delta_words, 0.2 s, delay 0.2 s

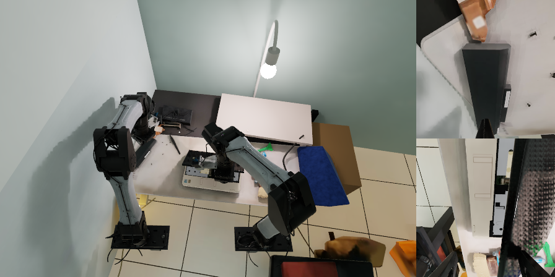R 55 808 333, 2 100 -1, 11 1 99, 67. L -296 864 496, -19 97 -12, 86 11 -49, 0. Camera 931, -1 86 52, 100 1 0

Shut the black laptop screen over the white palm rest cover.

R left 4 down 55 near 38 cw 2 tipleft 1 open 1 L down 1 near 3 tipnear 1
